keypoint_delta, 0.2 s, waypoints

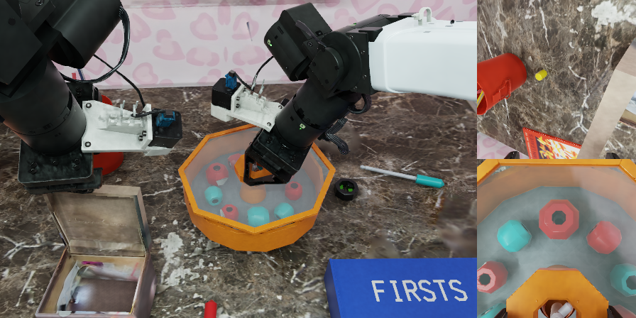R 32 422 422, -44 88 18, 42 2 91, 58. L -175 328 331, -6 91 42, 12 42 -90, 55. Camera 543, 0 70 71, 100 0 0

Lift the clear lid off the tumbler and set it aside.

R499477501494494518483491499 L499499501502502495501499503
